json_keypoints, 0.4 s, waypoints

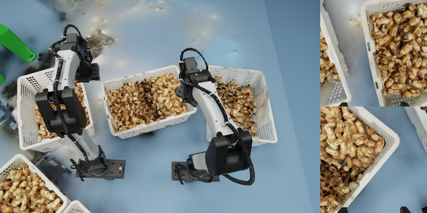R 284 -168 371, 34 -8 -94, -53 -84 -12, 49. L 367 270 368, 25 -5 -97, 14 -99 8, 49. Camera -162 -36 1075, 49 -1 -87, 3 -100 2
{"right": {"points": [242.8, -158.2, 483.8, 302.1, -138.8, 375.6, 265.2, -196.7, 367.1]}, "left": {"points": [336.6, 275.7, 483.8, 371.8, 236.0, 370.8, 362.1, 304.2, 364.9]}}

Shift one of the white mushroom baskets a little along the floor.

{"right": {"points": [270.8, -91.3, 331.0, 323.8, -93.9, 218.2, 261.2, -118.1, 209.6]}, "left": {"points": [439.9, 293.2, 329.4, 454.5, 248.1, 214.0, 433.2, 312.8, 206.3]}}
